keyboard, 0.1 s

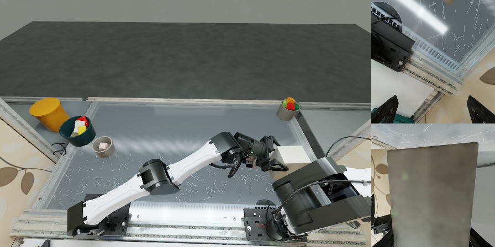R 354 562 310, 92 27 -27, 27 5 96, 76. L 466 551 150, 1 100 8, 83 -5 55, 94. Camera 715, 0 76 65, 100 0 0

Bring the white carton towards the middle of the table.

R> f1 x25
